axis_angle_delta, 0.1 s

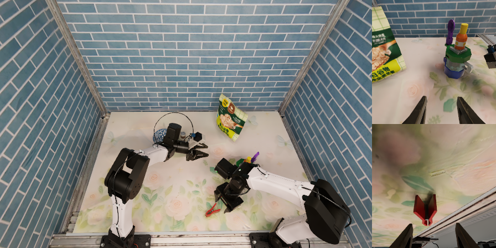R 131 -95 62, -23 27 -93, -84 -53 5, 53. L 357 -38 140, -2 -96 -27, -100 1 2, 41. Camera -112 71 916, 63 -2 -77, -2 -100 1

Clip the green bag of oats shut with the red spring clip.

right position: 1.0 0.4 1.0; rotation: 0.29 -0.80 -0.53 2.8; gripper: 5.3
left position: 0.0 0.0 0.0; gripper: 4.1
